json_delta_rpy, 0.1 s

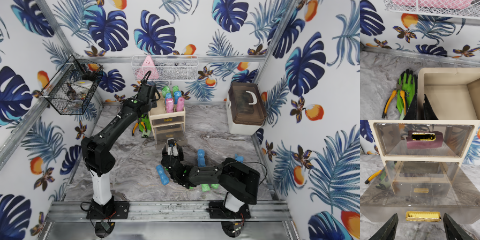R 292 -10 140, 95 17 -27, 18 -98 2, 63. L 521 129 274, 81 15 -57, 18 -98 -1, 8. Camera -116 -58 886, 62 0 -78, 0 -100 0

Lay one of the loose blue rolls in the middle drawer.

{"right": {"position": {"x": -4.7, "y": -1.1, "z": 0.5}, "grip": 0.68}, "left": {"grip": 0.00}}
